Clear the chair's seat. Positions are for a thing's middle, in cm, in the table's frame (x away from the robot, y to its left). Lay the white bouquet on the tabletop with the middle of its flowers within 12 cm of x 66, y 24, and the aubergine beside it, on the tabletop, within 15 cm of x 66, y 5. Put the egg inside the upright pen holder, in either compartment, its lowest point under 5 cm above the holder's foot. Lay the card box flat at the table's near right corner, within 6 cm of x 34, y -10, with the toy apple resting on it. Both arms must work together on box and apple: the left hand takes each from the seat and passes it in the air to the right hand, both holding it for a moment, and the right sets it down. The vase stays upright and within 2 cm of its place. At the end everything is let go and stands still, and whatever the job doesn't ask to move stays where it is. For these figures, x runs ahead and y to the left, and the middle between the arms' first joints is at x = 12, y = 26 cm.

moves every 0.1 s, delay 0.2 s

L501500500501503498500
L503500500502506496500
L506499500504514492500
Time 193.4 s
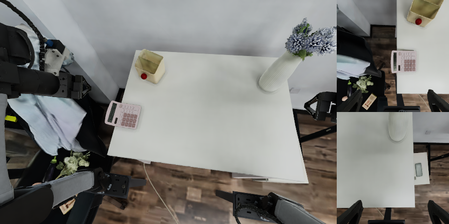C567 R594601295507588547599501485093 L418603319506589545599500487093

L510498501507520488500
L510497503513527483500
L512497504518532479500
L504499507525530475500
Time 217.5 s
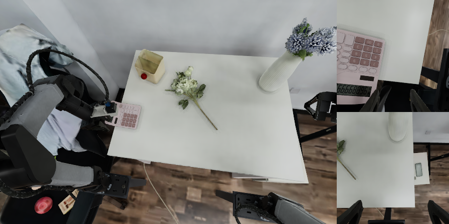C567 R594601295507588547599501485093 L421653303544589489516480403047

L432517476500472506500
L430525474498475508505
L429533473495477509500
L430543471492479510506
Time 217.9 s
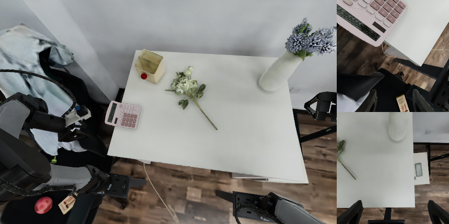C567 R594601295507588547599501485093 L394658296542590508556481419054

L431547471491481511505
L431550471491483513506
L430551472491483514500
L429553473491484516505
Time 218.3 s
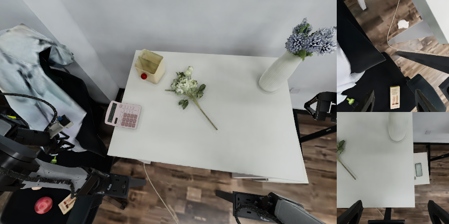C567 R594601295507588547599501485093 L376670288536593510572479434061

L427553474491484517500
L427554473492483519506
L426553473493483520505
L425551472494482522506
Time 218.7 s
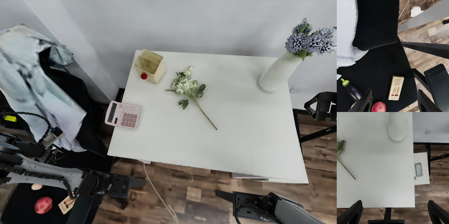C567 R594601295507588547599501485093 L356688280524597508585483450067

L422550472495482524500
L420547470496481526500
L419545469497481527500
L419541468497481528500
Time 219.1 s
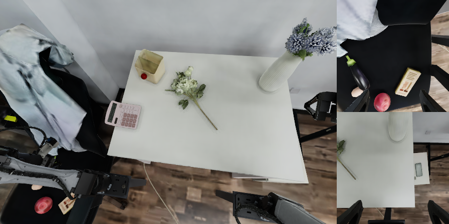C567 R594601295507588547599501485093 L336706271506600507594497467072

L420538469498482529500
L429534474499485527500
L438530478499487524500
L453523485499491518500
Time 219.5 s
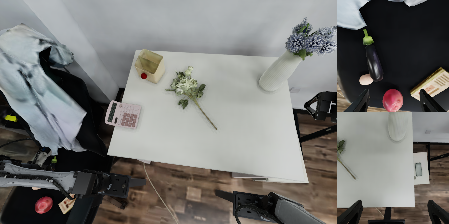C567 R594601295507588547599501485093 L316721262483598505597517484072

L464517490499493513500
L476507494498495509500
L485501495498496507500
L491498495498497505500
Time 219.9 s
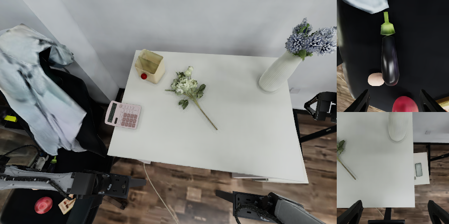C567 R594601295507588547599501485093 L305730259472596505595529490072

L494498495498497504500
L495498495498497503500
L496498495498497503500
L497499496498498502500
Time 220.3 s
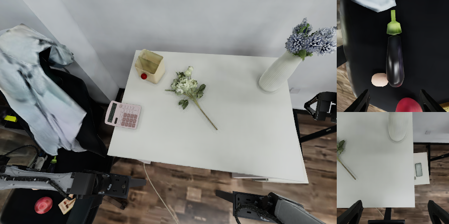C567 R594601295507588547599501485093 L304729259469595504595531491072

L499500497
L501500498
L502501499
L503501500
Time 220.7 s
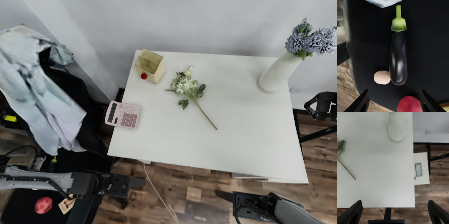C567 R594601295507588547599501485093 L302729258467594502594533492072

hold
hold
hold
hold
